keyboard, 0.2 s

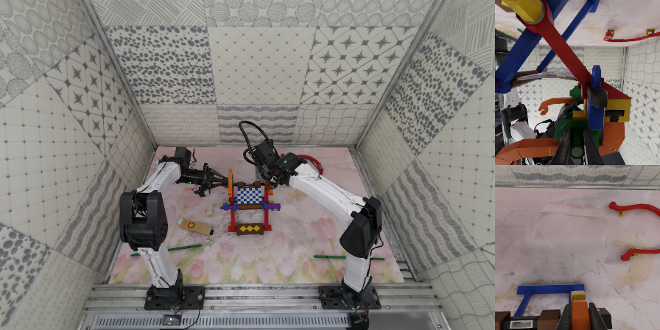R 81 663 515, -2 77 64, 100 -1 4, 18. L -86 673 475, 96 27 3, -4 1 100, 14. Camera 881, 0 77 64, 100 0 0

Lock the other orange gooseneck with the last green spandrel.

R> x18 L> w5 x14
